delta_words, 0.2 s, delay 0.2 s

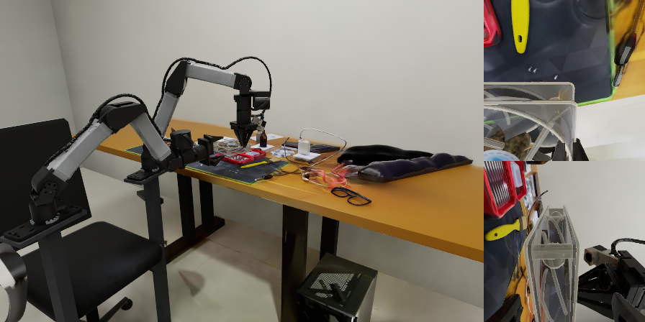R -83 362 1260, 75 -4 66, -3 -100 -2, 76. L 7 351 1263, -1 100 0, 66 0 -75, 8. Camera 486, 0 32 95, 100 0 0

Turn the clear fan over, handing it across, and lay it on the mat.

R right 4 down 7 away 2 tipnear 1 tipleft 1 open 1 L right 1 tipaway 0 close 8
